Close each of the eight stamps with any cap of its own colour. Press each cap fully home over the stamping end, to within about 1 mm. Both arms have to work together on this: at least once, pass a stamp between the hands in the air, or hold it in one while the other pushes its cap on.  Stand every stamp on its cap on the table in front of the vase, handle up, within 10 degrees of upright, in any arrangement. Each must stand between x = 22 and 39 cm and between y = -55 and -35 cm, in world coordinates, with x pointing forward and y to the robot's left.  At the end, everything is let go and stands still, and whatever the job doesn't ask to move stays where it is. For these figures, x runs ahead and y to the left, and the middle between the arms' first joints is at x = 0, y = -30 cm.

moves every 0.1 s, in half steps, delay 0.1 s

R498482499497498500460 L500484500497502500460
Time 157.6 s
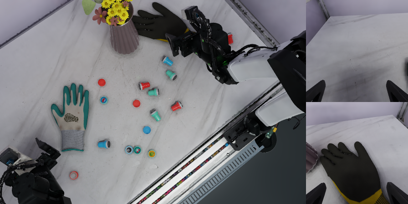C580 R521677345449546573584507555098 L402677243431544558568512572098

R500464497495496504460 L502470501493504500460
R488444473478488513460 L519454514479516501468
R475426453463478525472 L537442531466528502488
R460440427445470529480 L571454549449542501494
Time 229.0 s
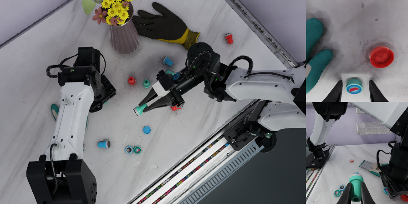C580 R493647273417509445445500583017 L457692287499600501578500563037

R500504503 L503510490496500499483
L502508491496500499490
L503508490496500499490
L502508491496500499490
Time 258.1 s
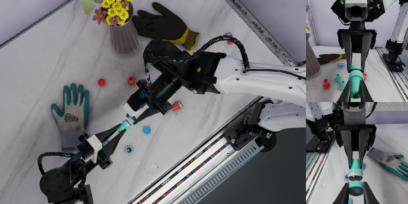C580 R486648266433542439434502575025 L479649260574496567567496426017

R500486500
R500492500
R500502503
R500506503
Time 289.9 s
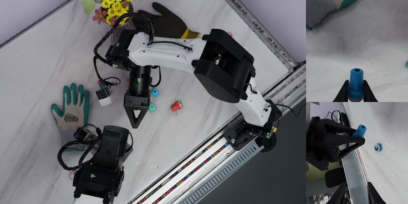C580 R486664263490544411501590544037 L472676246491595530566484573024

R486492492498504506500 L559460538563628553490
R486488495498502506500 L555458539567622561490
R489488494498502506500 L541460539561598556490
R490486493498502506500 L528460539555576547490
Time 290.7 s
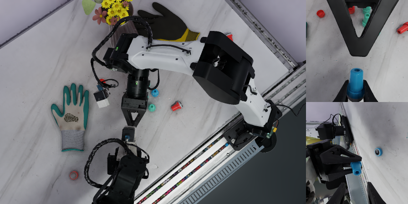C580 R484664262488543410500590543037 L483673249502577564600505492024

R500492500 L505476514518506503490
R500492500 L504478511516504502490
R500494500 L506482509513504500490
R502496501 L505488506508502499490
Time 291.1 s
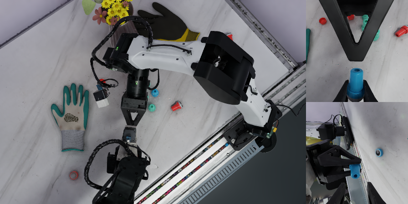C580 R484664262487542410500590543037 L483671251502573568599507490024

L504494505
hold
hold
hold
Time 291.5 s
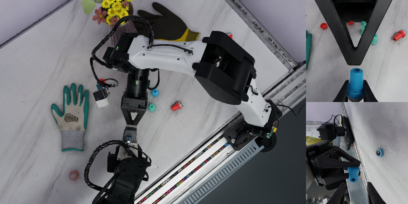C580 R484663262487543410499590543037 L483670252503571570599507489024

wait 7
R496502485500502500500
R493504470500504503500
R489508459
R481510456
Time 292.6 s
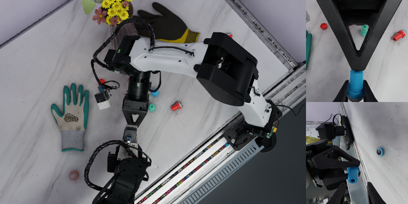C580 R485664259487543411500590543037 L483670252503571570599507489024

R479508471
R480508490
R483504500
R486500502
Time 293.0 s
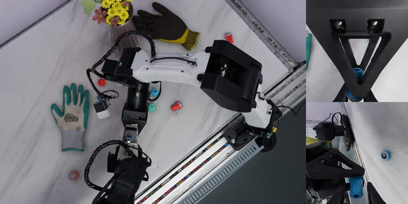C580 R484666254487543411499590544037 L483670252503571570599507489024

R489498502
R492498501
R493500500499502502471
R494500501500502500471
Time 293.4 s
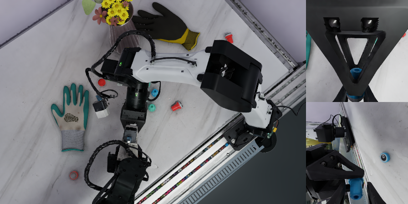C580 R483666255486543411499590544030 L483670251502571570599507489024

R497500500500500500485
R497498500500500500491
R497498500500500500491
R497500500500500500491
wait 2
L500500500500500500515
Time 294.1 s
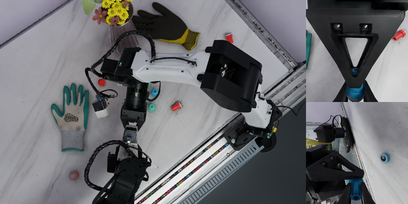C580 R483666255486543411499590544017 L483670251502571570599507489024

L500500500500500500515
L500500500500500500511
hold
hold
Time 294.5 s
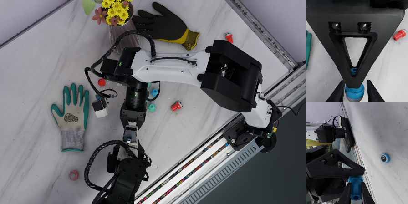C580 R483665255485543411500590544017 L483670251502571570599507489038

hold
R506492519502504511490
R511482536504506521490
R527462551513514550490
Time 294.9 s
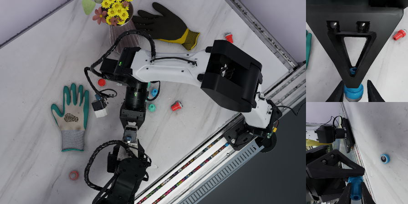C580 R483665255485543411499590544017 L483670251502571570599507489038

R544442558519520574490
R551430551526520595490 L500484483
R539426545533520608490 L498466466
R531436536538516609490 L494474465478504503500
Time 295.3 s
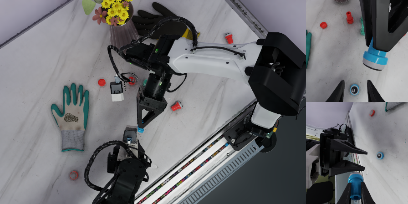C580 R492657263461541418478582552017 L483670250503572570599507489038

R530444533541516609490 L486490472454504505500
R526444532545514607490 L484528491431508508500
R527440531546514605490 L479556494418512508500
R523440525549512600490 L479588484412516506500
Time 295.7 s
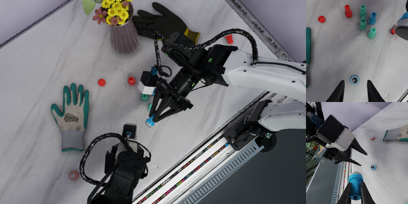C580 R500650267435529430450553568017 L482667250503583555599505487038

R523440523552510594490 L484598475414520505500
R511452516543508575490 L491584468432516504500
R502462514535506557490 L497566465452514501500
R496474509523504535490 L499534472473510499500
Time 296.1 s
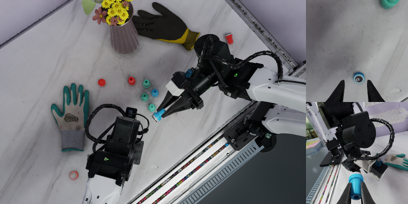C580 R505644269423514438439515578017 L480682249501598518598503480038

R496482509516504522490 L498512486486506499500
R497492508509506512490 L496502495493504500500
R500500507505506506490 L497500498493502500500
R501504506504506505490 L497500498494502501500
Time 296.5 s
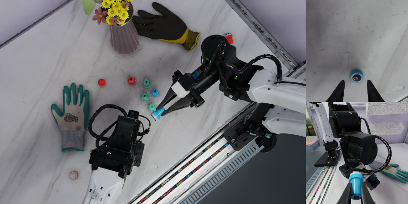C580 R504640270422509438438503578017 L480685246501599512598501478038

R501506506502506504490 L497500498
R499504504 L496500499
R498500506
R495500506
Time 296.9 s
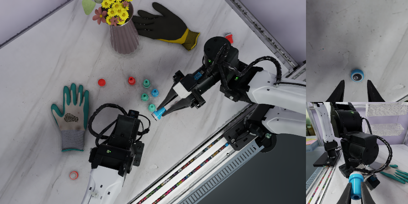C580 R505641270422508438438501579017 L479685246501599510597501477038

R496502505
R498504503
R500504500
R500504500
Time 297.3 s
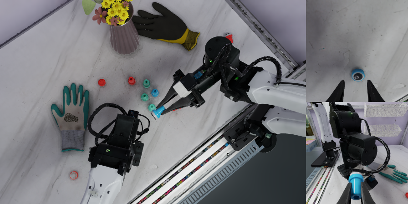C580 R504640270420508440440500580017 L479685246501600509597501477038

hold
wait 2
L506516502494500501500
L509532504489500502500
L508538499488500503500
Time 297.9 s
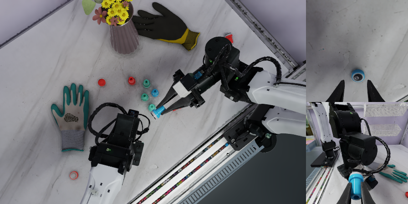C580 R504641271420508440440500580017 L479686246501600508597501477038

L506534492489500502500
L501522488492500501500
L501518488494500501500
L501516488
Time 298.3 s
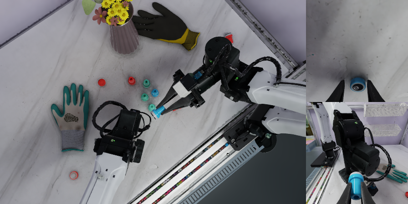C580 R504641271420508440440500580017 L479691246500600502597501477038

L503512490496500502500
L503510490
L500510490
L502508491497498500476
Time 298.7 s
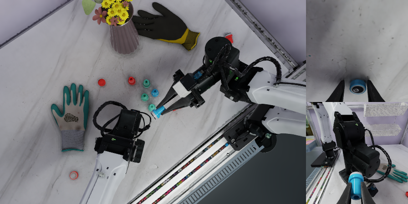C580 R504641271420508440440500580017 L479692245499600500597501477038

L502506491497498500475
L502506491497500500486
L502506491497500500490
L500506493499498502490
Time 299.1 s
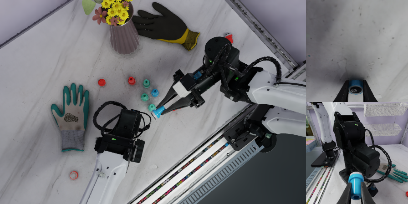C580 R504641271420508440440501580017 L479692245499600500597501477024

L500506493497500500490
L502506491
L502506491
L500480493
L500454493
L512430511516506479490
L520408533533514457490
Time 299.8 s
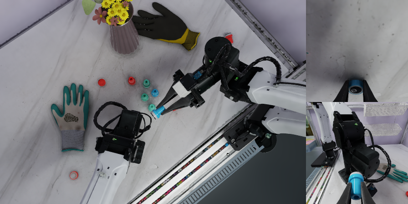C580 R504641271420508440440501580017 L480691244499600498597500477024

R488502493501504498490 L524390551553524443490
R474504488501510498490 L522386560563530437490
R467506487501514498490 L524388561573538440490
R463506489501518498490 L527384561578546444490
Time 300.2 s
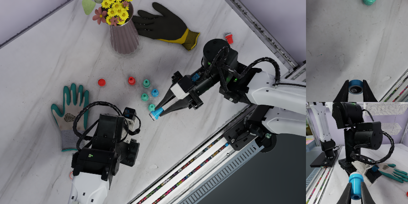C580 R503641269420509441441501580017 L481678249524595518593482469024

R473504499501516498490 L525372557589550449490
R484500505502514501490 L521360556599552455490
R491498508502510501490 L520350543609556462490
R495498506500508503490 L519342534616558470490
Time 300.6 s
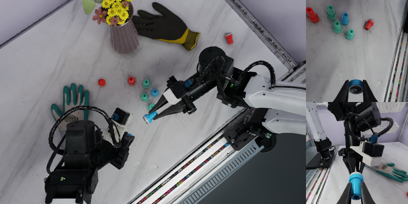C580 R499642268417511445445501583017 L482664255551575541580475446024

R496498502 L526346522624560479490
R497498500 L533356513631560486490
R497496500 L544394515603546493490
L546420525577532498490
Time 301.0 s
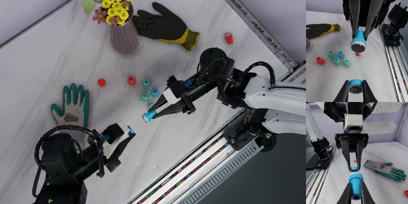C580 R499642268416511447447501585017 L485651257571544556563497422024

L532436527554518501490
L518452519537512501490
L504464511526506502490
L500468507520504500490
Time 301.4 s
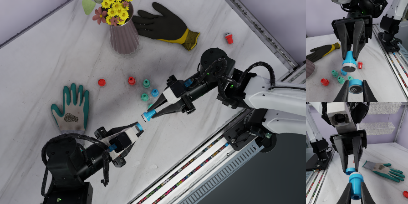C580 R499642269415510448447500585017 L490646260576532556555512418024

L499472504517504500490
L499472504517502500490
L500478503514502501490
L499482502509502502490
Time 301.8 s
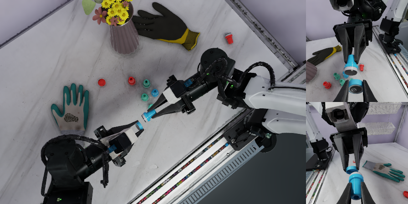C580 R499642269415510448447500585017 L490644261577529557555516418024

L498488499506502502490
L498490499
L498492499
L497494500
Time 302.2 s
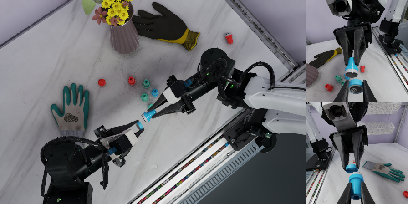C580 R499642269415510448447500585017 L491642261578527557553519418024

L497498500
hold
hold
hold
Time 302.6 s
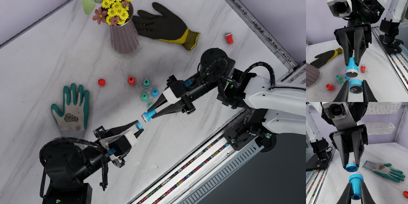C580 R499642269415510448447500585017 L490642260577527557554520418024

L499496502
L500496503
L500496503
hold
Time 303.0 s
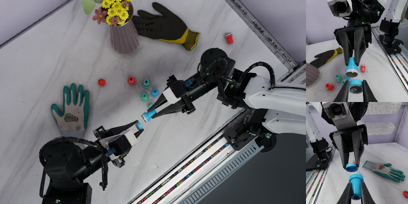C580 R499642269415510448447500585017 L490642260577528557554519418024

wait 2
L500492507
L498484513
L504490515
L511504516
